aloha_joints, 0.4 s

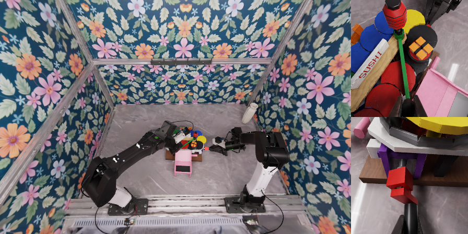R joints -4 110 53 -27 -59 -87, 314 -182 28, 9 86 -51, 100 -8 3, 15. L joints -39 84 62 -30 15 19, 276 27 156, 29 -57 -77, -90 -44 0, 14. Camera -119 62 883, 64 -1 -77, -1 -100 0
[-0.672, 1.469, 1.089, -0.525, 0.268, 0.337, 0.15, -0.073, 1.914, 0.919, -0.468, -1.036, -1.520, 0.16]

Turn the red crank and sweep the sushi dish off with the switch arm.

[-0.672, 1.469, 1.090, -0.525, 0.268, 0.337, 0.08, -0.062, 1.895, 0.896, -0.497, -1.012, -1.518, 0.09]
